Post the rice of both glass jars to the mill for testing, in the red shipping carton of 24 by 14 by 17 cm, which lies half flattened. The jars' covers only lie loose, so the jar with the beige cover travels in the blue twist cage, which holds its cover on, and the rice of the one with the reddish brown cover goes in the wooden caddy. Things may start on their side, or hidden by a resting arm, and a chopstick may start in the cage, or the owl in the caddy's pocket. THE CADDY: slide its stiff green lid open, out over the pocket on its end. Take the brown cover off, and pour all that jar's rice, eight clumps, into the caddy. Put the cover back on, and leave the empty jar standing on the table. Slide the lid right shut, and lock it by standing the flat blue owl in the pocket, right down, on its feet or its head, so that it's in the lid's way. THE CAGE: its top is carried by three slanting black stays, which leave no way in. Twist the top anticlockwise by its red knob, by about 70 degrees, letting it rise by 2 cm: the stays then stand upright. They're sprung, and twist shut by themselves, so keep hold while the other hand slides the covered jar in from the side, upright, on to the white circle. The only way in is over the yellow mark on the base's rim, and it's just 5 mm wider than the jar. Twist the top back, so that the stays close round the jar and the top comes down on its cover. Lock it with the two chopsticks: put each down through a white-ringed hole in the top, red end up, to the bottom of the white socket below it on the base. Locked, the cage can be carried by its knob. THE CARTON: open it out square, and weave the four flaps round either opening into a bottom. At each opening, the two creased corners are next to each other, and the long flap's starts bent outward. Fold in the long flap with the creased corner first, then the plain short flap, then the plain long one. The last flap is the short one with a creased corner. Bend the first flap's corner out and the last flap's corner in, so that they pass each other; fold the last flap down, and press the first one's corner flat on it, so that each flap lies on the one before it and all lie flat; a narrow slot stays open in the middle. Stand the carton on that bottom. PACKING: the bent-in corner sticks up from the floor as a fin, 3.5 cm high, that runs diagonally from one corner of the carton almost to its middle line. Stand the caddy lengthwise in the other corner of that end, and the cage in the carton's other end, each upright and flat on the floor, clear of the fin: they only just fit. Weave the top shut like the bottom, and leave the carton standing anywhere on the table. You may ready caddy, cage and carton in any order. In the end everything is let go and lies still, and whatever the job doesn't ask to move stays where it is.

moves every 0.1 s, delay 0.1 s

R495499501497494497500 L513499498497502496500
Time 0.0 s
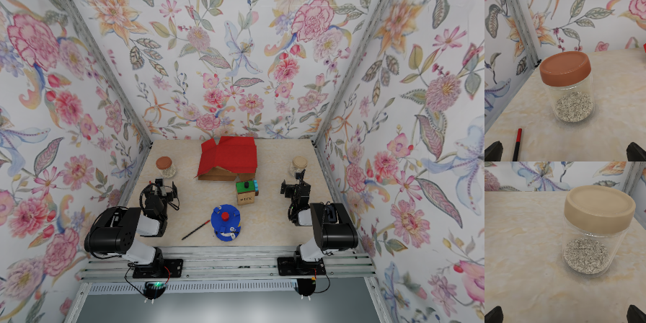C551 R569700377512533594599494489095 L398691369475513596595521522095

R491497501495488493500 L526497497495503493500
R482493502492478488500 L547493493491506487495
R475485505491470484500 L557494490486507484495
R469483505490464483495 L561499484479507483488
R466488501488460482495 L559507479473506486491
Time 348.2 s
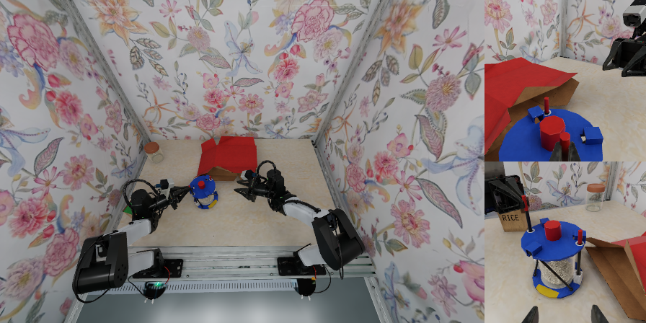C551 R492674354407523529530501595041 L442672351585501553553498415006

L499512498
L499513497
L500514496
L500513496
L500515496
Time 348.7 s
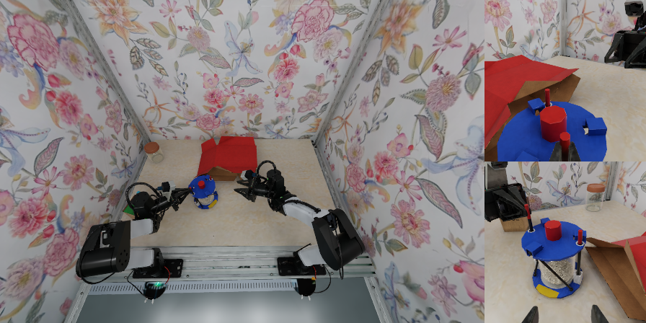C551 R492674354407523529530501595041 L442676351585500553553500415006

L499513497
L499508497
L500504496
L499504496
L499504496
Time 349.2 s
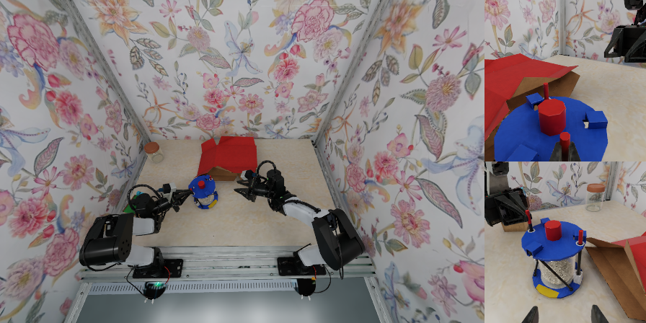C551 R492674354407523529530501595041 L442679351585500553553500415006

L499504497
L499504497
L499504497
L499504497
L499504497
L499504497
L499504498
L499504498
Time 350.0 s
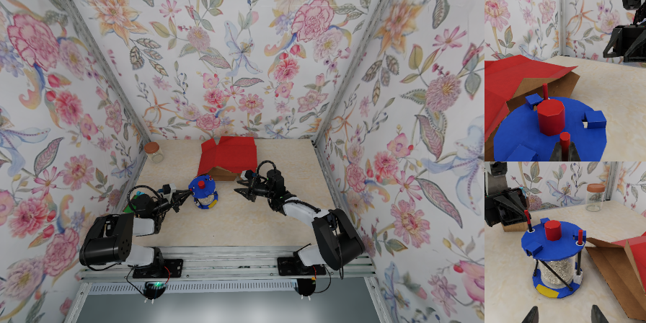C551 R492674354407523529530501595041 L442679350585500553553502415006

L499504499
L499504499
L499504499
L499504499
L499504500
L499504500
L499504500
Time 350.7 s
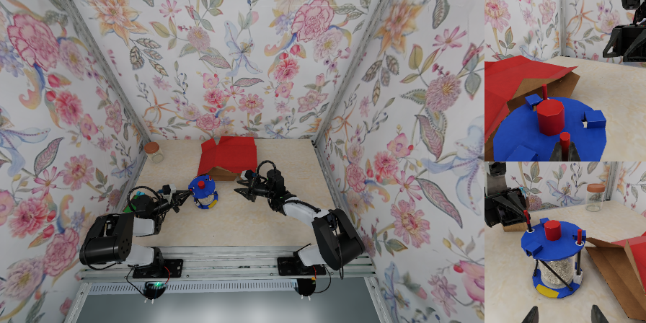C551 R492674354407523529530501595041 L442679350585499553553502415006

L499503499
L499503499
L500503499
L500503499
L499507499
L499512499
L500511499
L500507499
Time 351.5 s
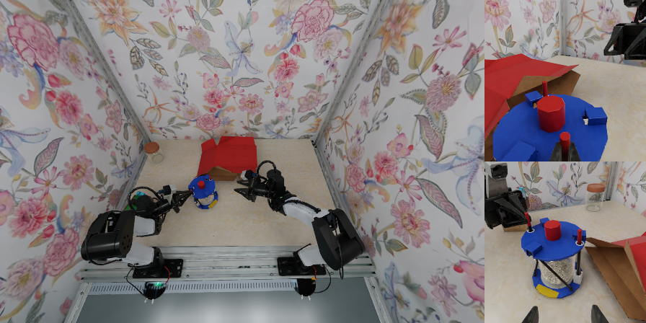C551 R492674354407523529530501595041 L442680350585499553553501415006

L500502498499500499529
L500500499498500499529
L500499499499500500518
L500496501
L492490496
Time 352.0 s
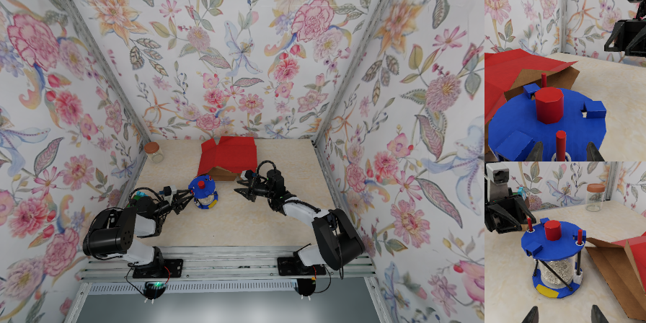C551 R492674354407523529530501595041 L442682350585500553553498415034

L483484491
L480473487
L483467484
L499475514489499500505
L511483547479494500505
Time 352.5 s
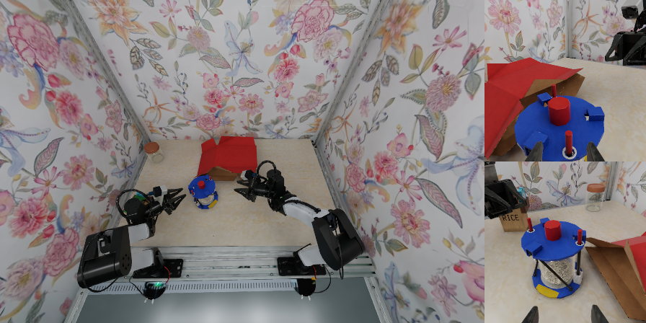C551 R492674354407523529530501595041 L435673347583499556556503418035

L524498563467487509514
L528513561461481518512
L523525534460480531511
L518534511459482541505
L506537486464488545500
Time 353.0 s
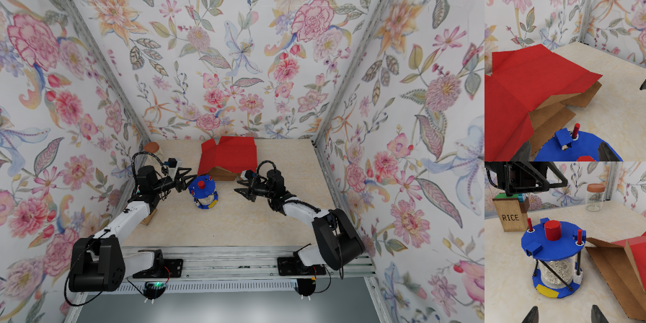C551 R492674354407523529530501595041 L446664367575525561565488425053

L497536469468493546500
L489533464475496539500
L486528466480498532500
L487519476487500522500
L491508486493501514500
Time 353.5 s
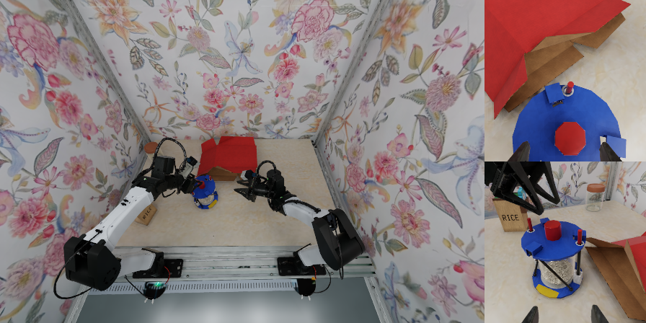C551 R492674354407523529530501595041 L448673360549571550574495433054

L495500493498501507500
L500495496501502504500
L502492498502502502500
L503491499503503502500
L504491499503503501500
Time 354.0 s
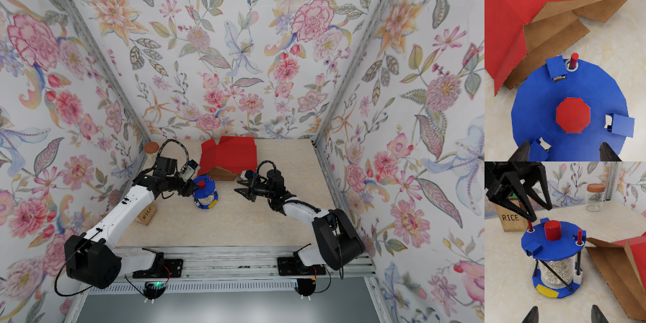C551 R492674354407523529530501595041 L446676358543578545575497434054

L504490499503503501500
L505490499503503501500
L505490499503503501500
L505490500503503501500
L504490500503503501500
L504490500503503501500
L504490500503503501500
L504490500503503501500
L504490500503503501500
L504491500503502500500
L503493500
L501496499
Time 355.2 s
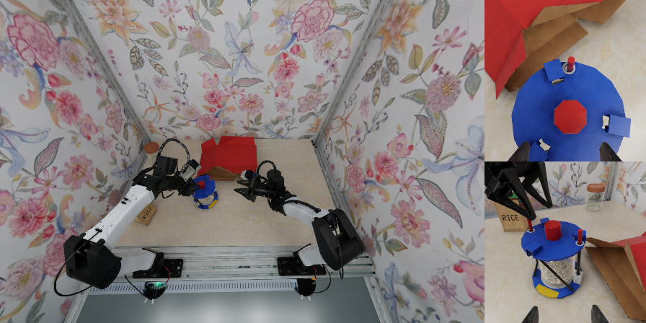C551 R492674354407523529530501595041 L446675358543578546574499433054

L501496499
L501496500
L505503503
L508509506
L511516509
L512523511
L509524510
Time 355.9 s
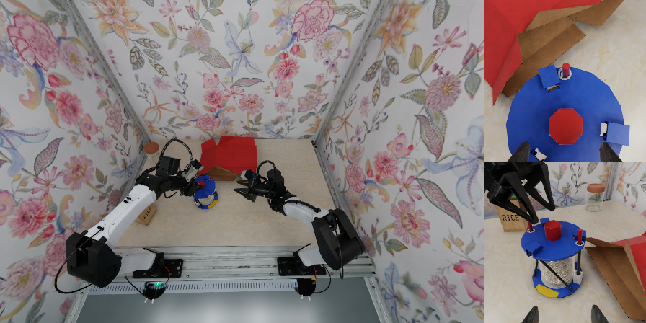C551 R492674354407523529530501595041 L449677359543578546573500431054

L507520510
L505516509
L505515508
L504512506
L503509504
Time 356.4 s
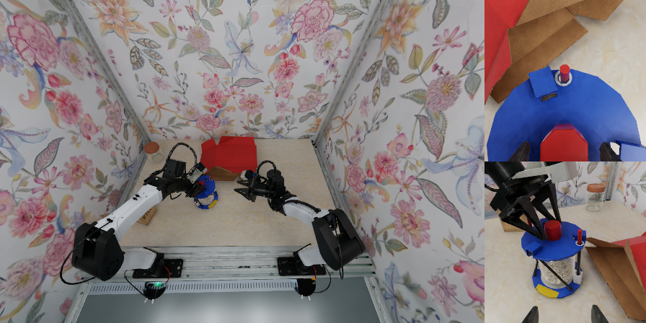C551 R492674354407523529530501595041 L451684361543578545573500431054

L502506503500499499495
L501505502500499499495
L501505501
L501505501
L501505501
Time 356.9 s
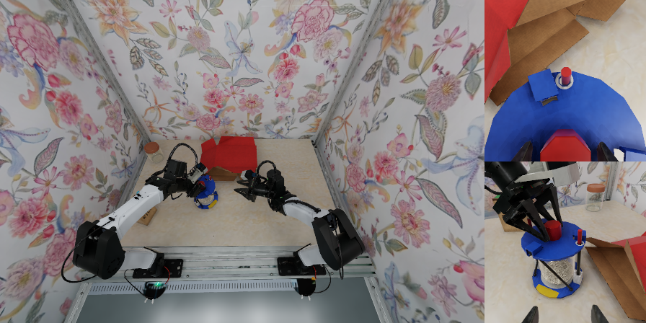C551 R492674354407523529530501595041 L451685361543578546573500432050

L501505501
L501504501500499499460
L501504501500499499460
L500503500499499499471
L500503500499499499472
L500502500499499499472
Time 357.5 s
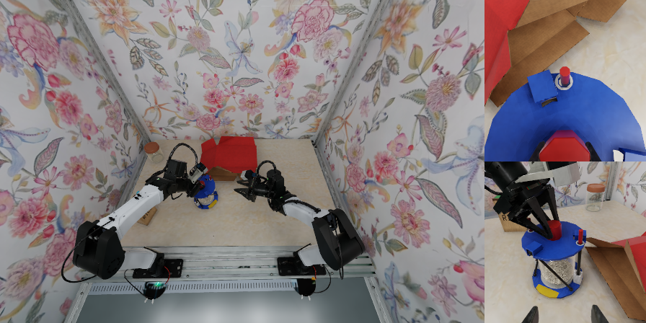C551 R492674354407523529530501595041 L451685362543577546573500431030

hold
L506468508507500496490
L511434516514501492490
L505414517518498490490
L500398519523497488490
L477400522525488488490
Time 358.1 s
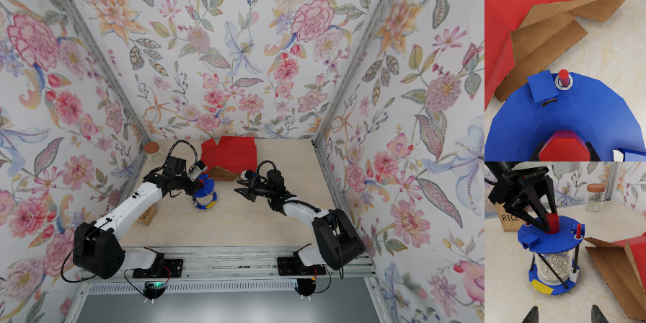C551 R492674354407523529530501595041 L451680361542579545574499432030

L455406522524480489490
R504504505496505502500 L437418527522474491490
R508509510491510503500 L432428532520472493490
R515518517484519505500 L434435539520474495490
R520525524477526507500 L436436543521476496490
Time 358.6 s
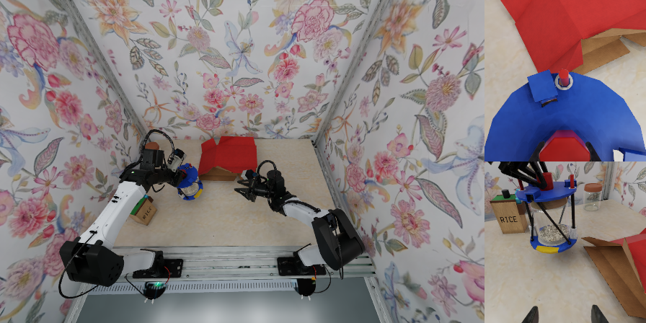C551 R493675355408523532534505594041 L430666366528576559590500456030

R525529529474532509494 L437439548522479497490
R528528533474535511494 L435442550523480499490
R530526534475536513492 L434445550523481500490
R531525535477537515495 L432445550524482502490
R531525533478538517494 L431446551525484503490
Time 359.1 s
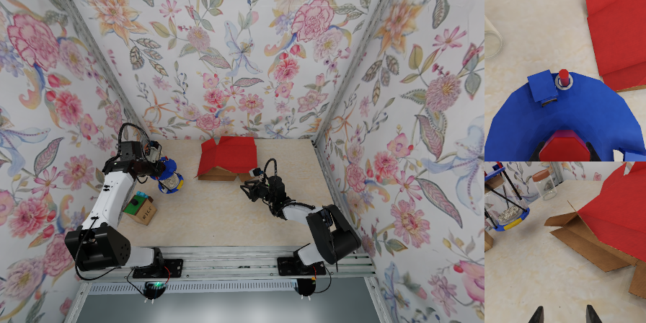C551 R501687364422530555562536570032 L403666375510578562599499486030

R531524531479538519500 L429446552527485505490
R530521530481538521500 L432452551527488506490
R529518529483538523500 L435457550527490507490
R523514525487534523500 L454460544526494507490
R517511520490530523500 L471460538526498508490
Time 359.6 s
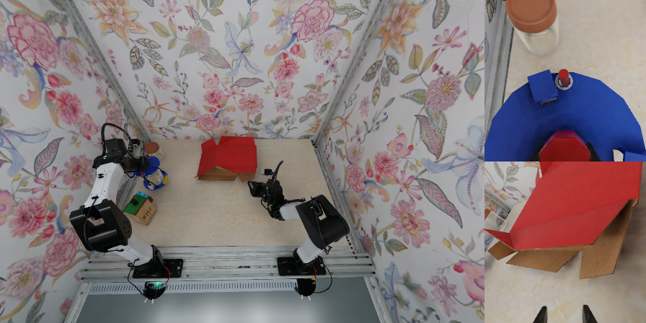C551 R511698374445535576574563525027 L378673384497579562600499506030

R512506515493524520500 L486458533527501508490
R510502512495520517500 L491460530526502508490
R508498509498514512500 L493462529525502507490
R505496507500509508500 L493460528524502507490
R503496505501506504500 L492459530525502507490
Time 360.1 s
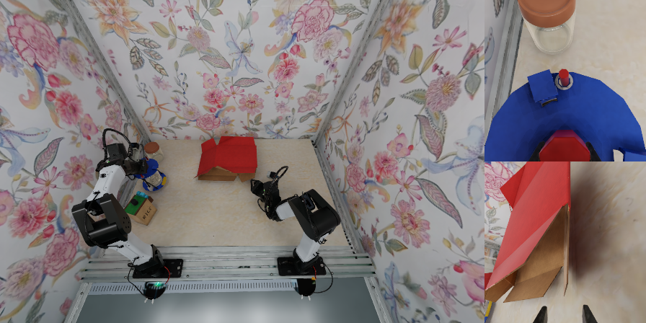C551 R514702378458535584564577500027 L375681386494578563600500509030

R501497504502504503500 L492459531525502507490
R500497503502503502500 L493466525519502506490
R500497503502502501500 L495474519514501504490
R500498503 L497489509506500501490
R500498503 L498505500498499499490
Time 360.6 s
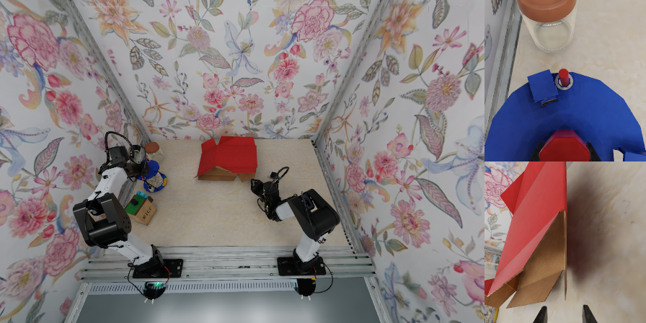C551 R515701378459534585562578498027 L374684386494577563600500509030

R500498503 L498504501499500499526
R500498503 L498503501499500499525
R500498503 L498500501500499499522
R500498502 L499498501
R500497502 L499486498
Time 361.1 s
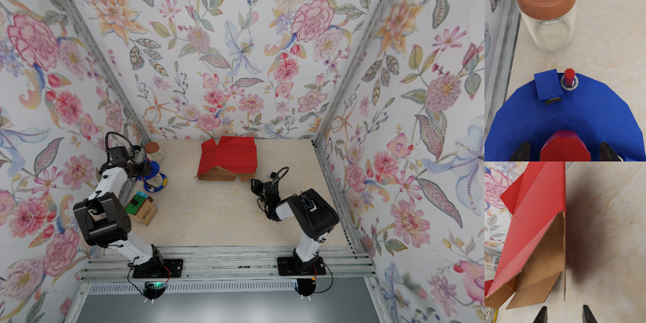C551 R515701379460534585562578498027 L374684386494578563600500509053

R500497502 L499474495
R500498501 L500463492
R500498501 L500458489
L501468488
L500479489
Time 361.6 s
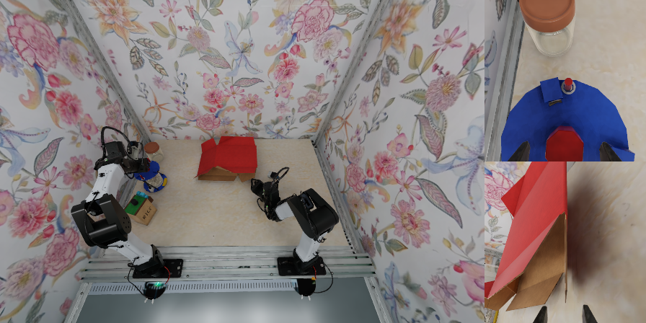C551 R515701379460533586562578498027 L374676386494577563600500509054

L499490490
L498494493
L498493495
L498492496
L498491496
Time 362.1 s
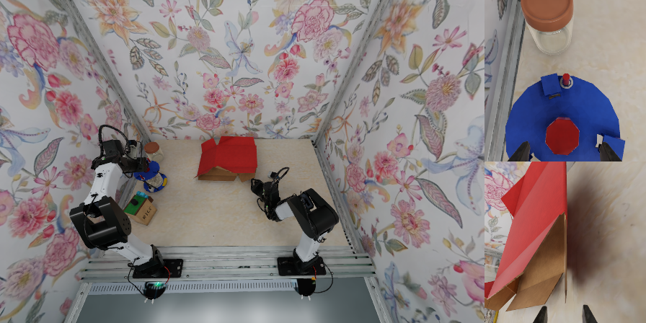C551 R515701379460533586562578498027 L375674385495579562600500509054

L497491496
L497491497
L497491497
L497491497
L497491497
L497491497
R496504507500501500500 L497491497
R492508515 L498491497
R490512520 L500491499
R490513521 L501493500
R491511520 L501495500
R491509521 L501497500
